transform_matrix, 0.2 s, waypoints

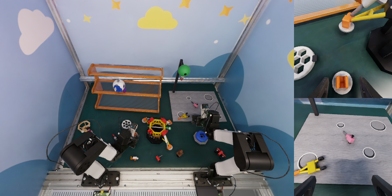R 372 -311 79, 83 -1 -56, 2 -100 5, 93. L 257 136 25, 72 -38 -58, -47 -89 1, 52. Camera -138 74 882, 64 -2 -77, 0 -100 2
right matrix: 0.558 0.020 0.830 0.372 0.053 -0.999 -0.011 -0.311 0.828 0.050 -0.558 0.079; gripper: 0.093
left matrix: 0.514 -0.465 0.721 0.257 -0.263 -0.885 -0.384 0.136 0.817 0.008 -0.577 0.025; gripper: 0.052

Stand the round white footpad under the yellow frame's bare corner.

right matrix: 0.557 0.020 0.830 0.372 0.053 -0.999 -0.011 -0.311 0.829 0.050 -0.558 0.079
left matrix: 0.516 -0.457 0.724 0.257 -0.259 -0.889 -0.377 0.137 0.817 0.007 -0.577 0.025; gripper: 0.011
